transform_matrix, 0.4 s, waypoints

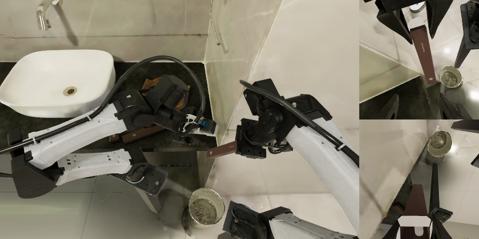R 165 -66 178, 11 23 -97, -94 -29 -18, 36. L 152 46 192, 31 -69 -65, -93 -9 -35, 51. Camera -146 -15 705, 51 24 -83, 41 -91 0
right matrix: 0.325 -0.939 0.112 0.165 -0.929 -0.295 0.226 -0.066 -0.179 -0.177 -0.968 0.178; gripper: 0.036
left matrix: -0.180 -0.932 0.314 0.152 -0.719 -0.094 -0.689 0.046 0.672 -0.350 -0.653 0.192; gripper: 0.051

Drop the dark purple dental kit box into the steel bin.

right matrix: 0.328 -0.937 0.122 0.163 -0.817 -0.216 0.534 -0.065 -0.474 -0.275 -0.836 0.180; gripper: 0.025
left matrix: -0.181 -0.932 0.314 0.152 -0.718 -0.093 -0.690 0.046 0.672 -0.350 -0.652 0.192; gripper: 0.052
